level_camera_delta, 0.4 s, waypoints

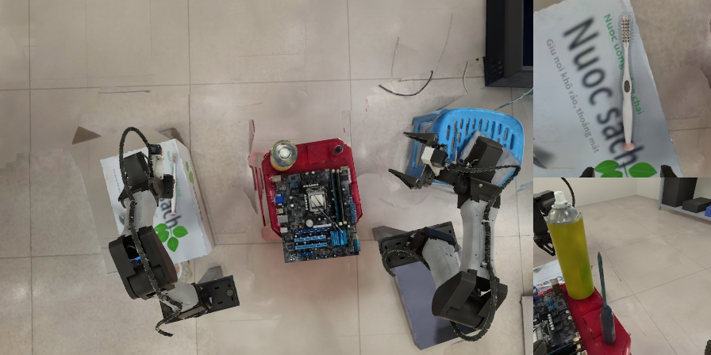R 321 1146 103, -91 17 38, 39 2 92, 92. L -303 1396 40, 1 99 16, 100 0 -2, 38. Camera 1794, 0 100 4, 100 0 0

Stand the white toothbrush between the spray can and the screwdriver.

R500497500500500500501 L501501499500500500499
